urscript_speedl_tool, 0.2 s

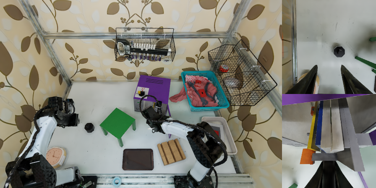R 83 836 486, 8 73 68, 97 9 -21, 20. L -401 760 416, 0 92 38, 100 -1 2, 55. Camera 907, -1 78 63, 100 1 0

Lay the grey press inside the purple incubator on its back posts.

speedl(in_tool([0.003, -0.001, 0.005, 0.00, 0.00, 0.00]), a=5) # right
rq_move(255) # right
speedl(in_tool([0.000, 0.000, 0.000, 0.00, 0.00, 0.00]), a=5) # left
rq_move(103) # left
